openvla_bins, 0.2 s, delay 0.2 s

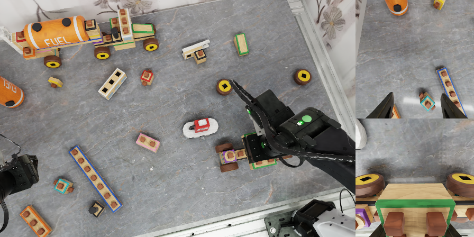R 219 84 678, 0 26 97, 98 -20 5, 63. L -373 109 596, -16 -22 96, 95 -31 9, 65. Camera 759, 0 -27 -96

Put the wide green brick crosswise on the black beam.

128 128 127 128 128 128 214 128 128 128 128 128 128 179
